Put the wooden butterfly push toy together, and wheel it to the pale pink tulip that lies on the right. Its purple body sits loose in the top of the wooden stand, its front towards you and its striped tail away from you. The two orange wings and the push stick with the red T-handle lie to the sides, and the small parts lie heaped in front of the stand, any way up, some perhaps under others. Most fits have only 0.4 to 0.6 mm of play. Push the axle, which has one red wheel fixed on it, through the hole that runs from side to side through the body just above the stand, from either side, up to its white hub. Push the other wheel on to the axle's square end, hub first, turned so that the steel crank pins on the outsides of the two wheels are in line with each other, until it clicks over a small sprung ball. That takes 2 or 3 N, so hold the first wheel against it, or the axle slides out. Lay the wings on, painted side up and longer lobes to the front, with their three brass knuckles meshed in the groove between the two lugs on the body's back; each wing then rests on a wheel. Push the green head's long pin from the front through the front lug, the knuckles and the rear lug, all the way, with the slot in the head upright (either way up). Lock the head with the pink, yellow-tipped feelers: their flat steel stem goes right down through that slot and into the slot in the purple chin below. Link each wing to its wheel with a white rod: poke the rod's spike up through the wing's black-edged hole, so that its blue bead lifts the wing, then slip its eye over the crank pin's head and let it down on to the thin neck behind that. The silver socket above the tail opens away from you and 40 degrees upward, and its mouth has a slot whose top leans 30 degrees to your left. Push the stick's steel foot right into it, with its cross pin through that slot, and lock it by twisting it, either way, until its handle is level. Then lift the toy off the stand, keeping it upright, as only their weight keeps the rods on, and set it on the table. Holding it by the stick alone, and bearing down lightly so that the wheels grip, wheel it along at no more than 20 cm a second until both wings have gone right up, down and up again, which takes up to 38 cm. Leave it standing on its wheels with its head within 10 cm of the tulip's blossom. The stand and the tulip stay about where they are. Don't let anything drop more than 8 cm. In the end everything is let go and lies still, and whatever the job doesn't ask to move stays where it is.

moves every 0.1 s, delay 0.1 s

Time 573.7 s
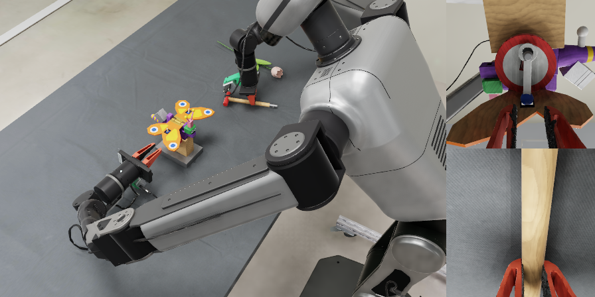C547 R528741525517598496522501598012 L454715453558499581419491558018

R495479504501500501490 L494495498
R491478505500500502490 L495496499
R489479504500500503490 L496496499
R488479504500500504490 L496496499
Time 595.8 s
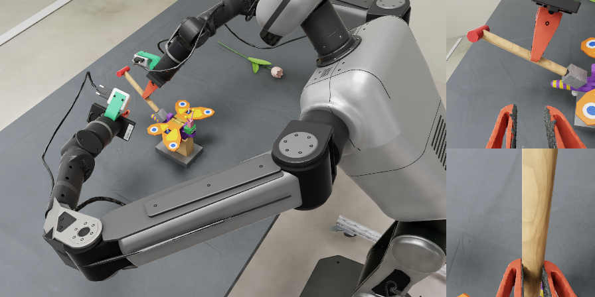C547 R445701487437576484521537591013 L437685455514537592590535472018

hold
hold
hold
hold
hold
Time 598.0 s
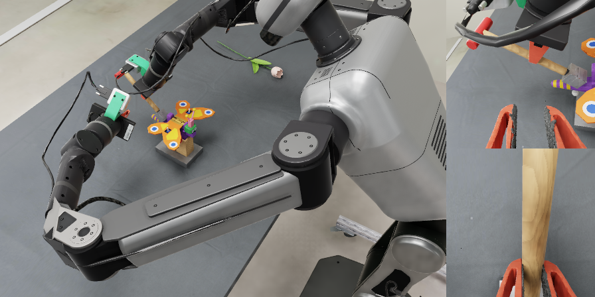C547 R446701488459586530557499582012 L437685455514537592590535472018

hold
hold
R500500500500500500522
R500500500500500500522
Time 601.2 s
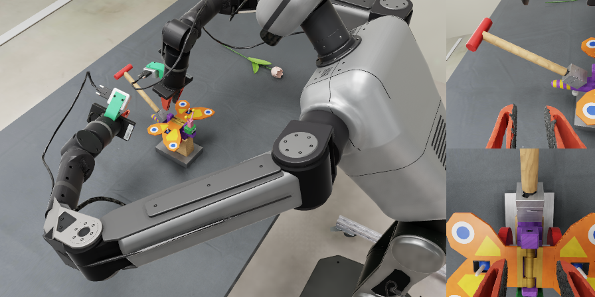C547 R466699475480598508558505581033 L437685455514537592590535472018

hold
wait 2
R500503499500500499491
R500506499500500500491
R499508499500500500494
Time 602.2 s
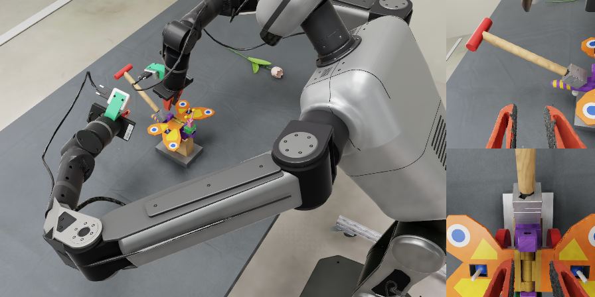C547 R465700475480598508558505581024 L437685455514537592590535472018

R500507499
R500507499
R499507499
R500507499
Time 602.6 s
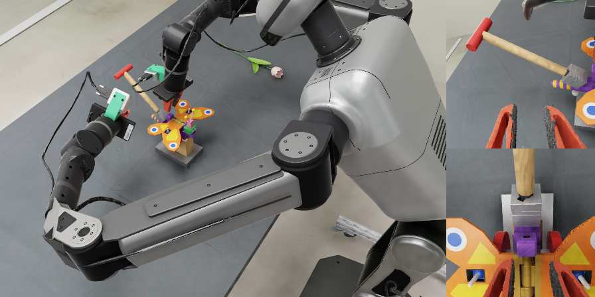C547 R465702476480598508559505581024 L437685455514537592590535472019

R500506499
R500506498
R500506499
R500506499
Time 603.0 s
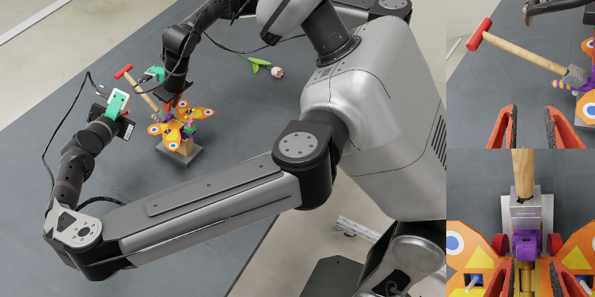C547 R465703476480598508559505581024 L437685455514537592590535472019

R500506499
R500506499
R500506499
R500506499
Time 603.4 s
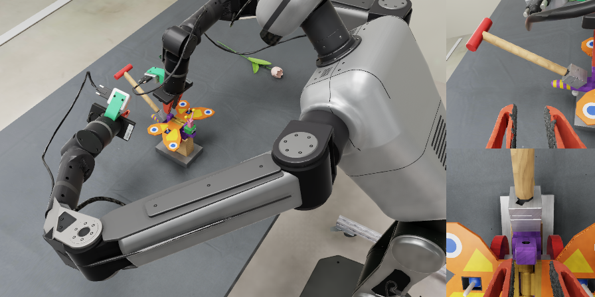C547 R465704476480598508559505581024 L437685455514537592590535472019

R500506499
R500505499
R500505499
R500504499
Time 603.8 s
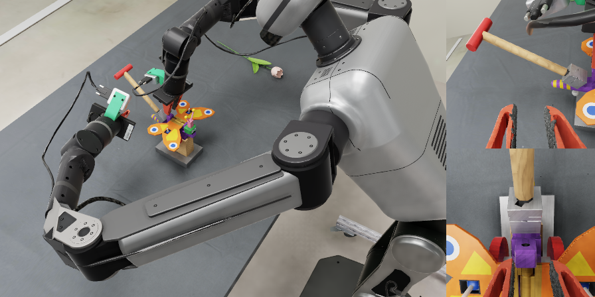C547 R464705476480598508559505581024 L437685455514537592590535472019

R500503499
R500503499
R500503499
R500502499
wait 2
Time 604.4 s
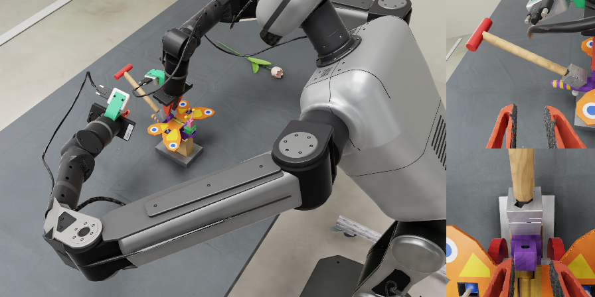C547 R464706476481598508559505581024 L437685455514537592590535472019

hold
R500502499
R499503499
R499504498500500501500
R499503499
R501503499
R501503499
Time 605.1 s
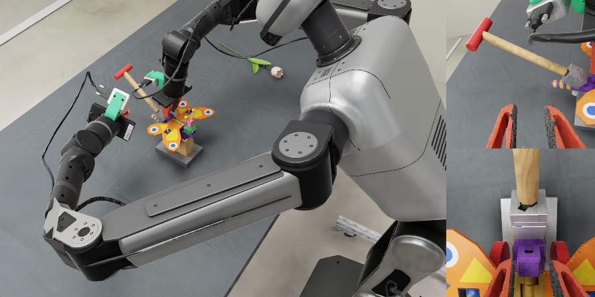C547 R464707476480598508558505581024 L437685455514537592590535472019

R500502499
R500502499
R500502498
R500503499
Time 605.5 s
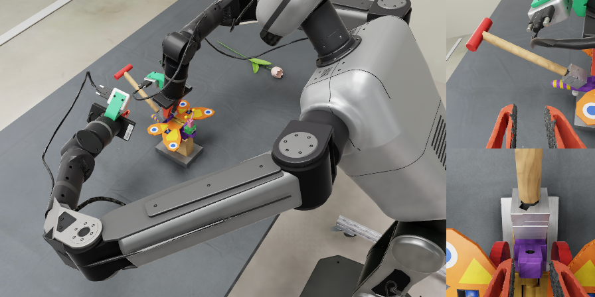C547 R464708476480598508558505581024 L437685455514537592590535472019

R500503499500499500500
R499503499
R499503499
R499502499
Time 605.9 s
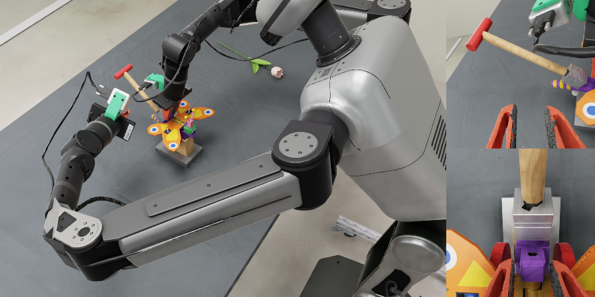C547 R464709475479598508558505582024 L437685455514537592590535472019

R500502499
R500501499500500501476
R500501500500500501476
R500500500500500500484
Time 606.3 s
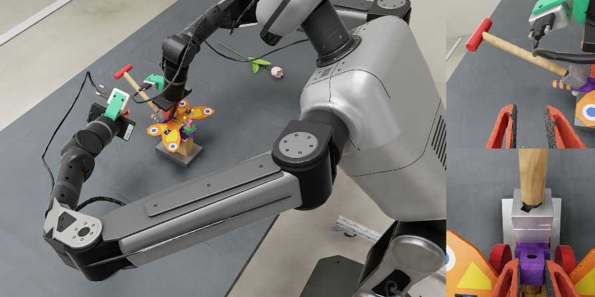C547 R463709475479597508558505582016 L437685455514537592590535472019

R500500500500500500484
R500500500500500501484
hold
hold
hold
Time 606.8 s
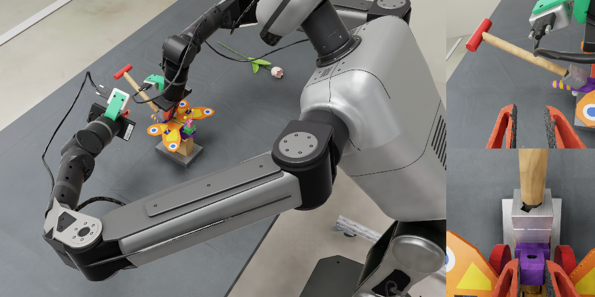C547 R463709475479597508557505582016 L437685455514537592590535472019

hold
R500496499
R500492499
R500486500
R500482500
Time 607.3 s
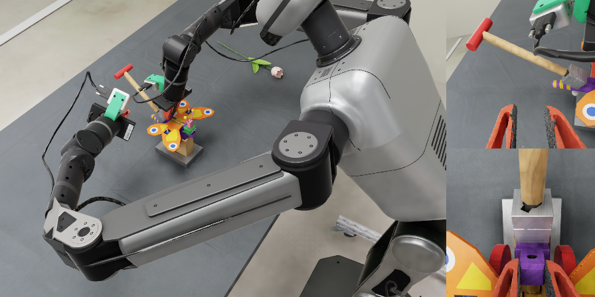C547 R463709475479597508558506581016 L437685455514537592590535472019

R500482499
R500479499
R499478499
R496475502
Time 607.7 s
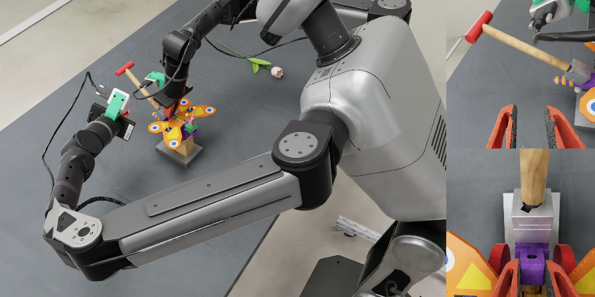C547 R465705474481598506558506581016 L437685455514537592590535472019

R495479504
R496485503
R497490503
R498492502
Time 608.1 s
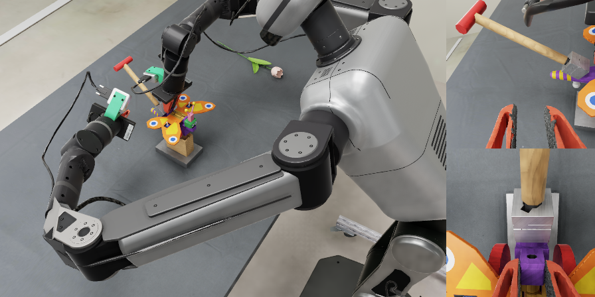C547 R464702474480598507558506582016 L437685455514537592590535472019

R498492502
R498493502
R498495501
R500498501
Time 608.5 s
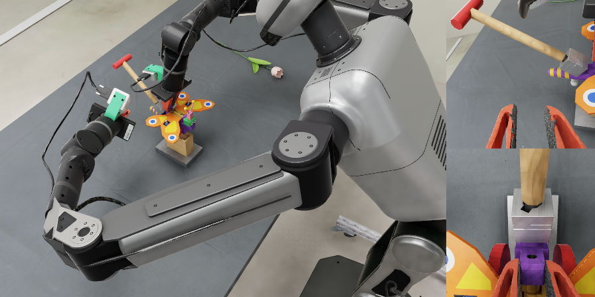C547 R464700475479597508557506582016 L437685455514537592590535472019

hold
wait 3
R505501497500496500490
R510501495500493500490
R511501495500493500490
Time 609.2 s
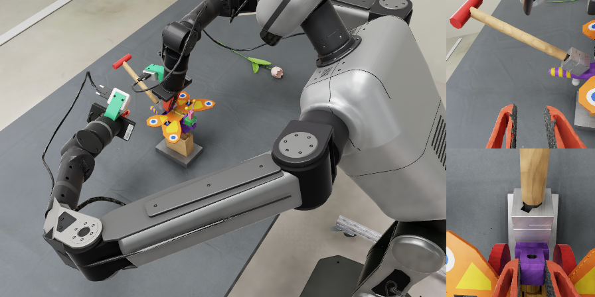C547 R465700473479597507555506584016 L437685455514537592590535472019

R511502497500492500490
R513502498500491500490
R512502497500491500490
R512502497500490500490
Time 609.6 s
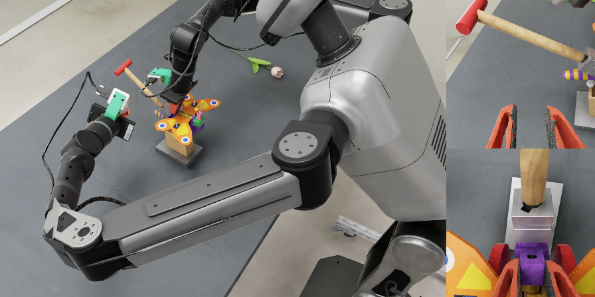C547 R469700471478597505544505590016 L437685455514537592590535472019

R513503496499489500490
R512503497499492500490
R512503498500492499490
R513503497500489499490
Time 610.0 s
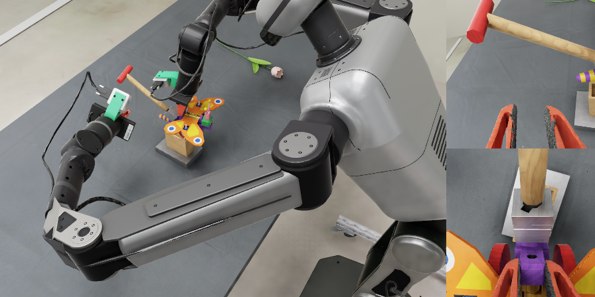C547 R474700469477597502530505595016 L437685455514537592590535472019

R511503498499491499490
R512503498499491499490
R514504497500489500490
R511504497499492500490
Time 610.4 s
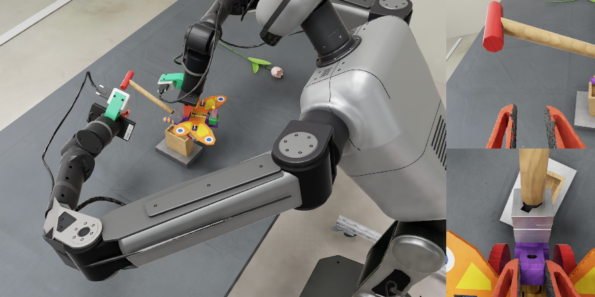C547 R478699468477597499517504598016 L437685455514537592590535472019

R510504497499491499490
R512503498500488499490
R515503497499487499490
R515503496499487499490
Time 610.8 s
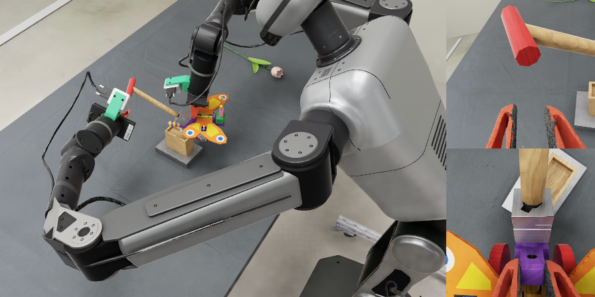C547 R483700466478597496499504600016 L437685455514537592590535472019

R515503498499487500490
R515503498499486499490
R515504498499486499490
R513505499500487499490
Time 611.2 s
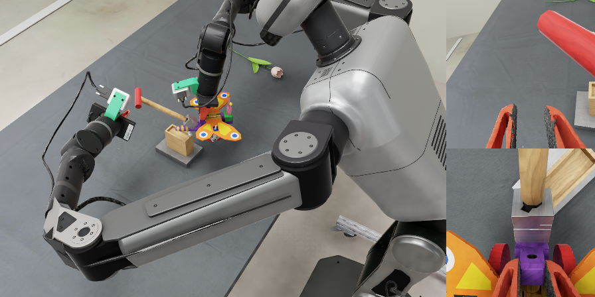C547 R488700465480598492478504598016 L437685455514537592590535472019

R513508499499486499490
R514511498499486499490
R514514499499488499490
R513516499499488499490
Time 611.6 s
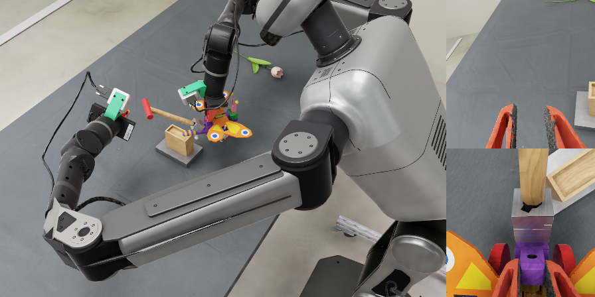C547 R492702465482598488459503591016 L437685455514537592590535472019

R509513500499492499490
R509513499499493499490
R509514499499490499490
R510514499499491499490
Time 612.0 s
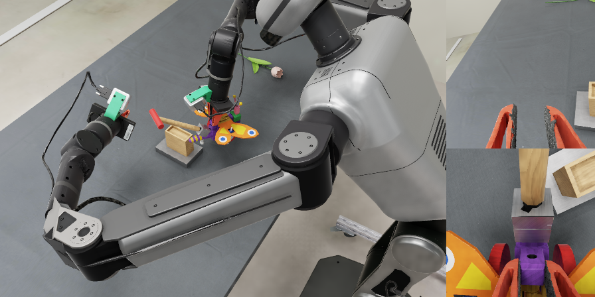C547 R494705465483598487449503586016 L437685455514537592590535472019

R510515499499492499490
R510516499499491499490
R510516499499491498490
R511516500499491498490
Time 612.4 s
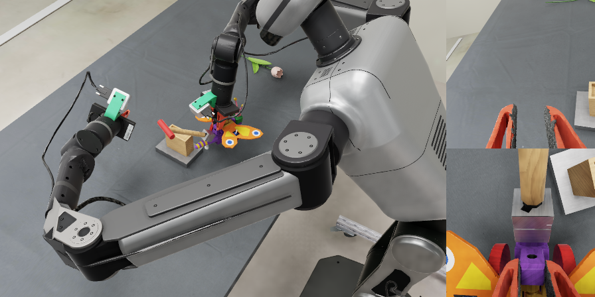C547 R498710465486598485436503577016 L437685455514537592590535472019

R510516500499491499490
R509515500499492499490
R511516499499491499490
R511516499499490499490
